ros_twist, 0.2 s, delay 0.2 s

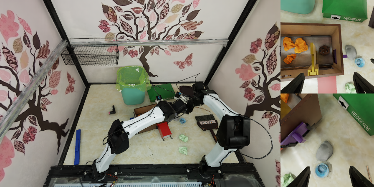R 377 -230 133, 26 41 -88, 86 -51 1, 68. L 296 -75 180, 54 0 -84, 20 -97 13, 86. Camera -124 62 889, 64 0 -76, -2 -100 -1

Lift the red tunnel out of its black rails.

right_twist: {linear: {x: 0.000, y: 0.000, z: 0.000}, angular: {x: 0.00, y: 0.00, z: 0.00}}
right_gripper: {position: 0.068}
left_twist: {linear: {x: -0.068, y: -0.033, z: -0.035}, angular: {x: 0.04, y: 0.10, z: 0.07}}
left_gripper: {position: 0.086}
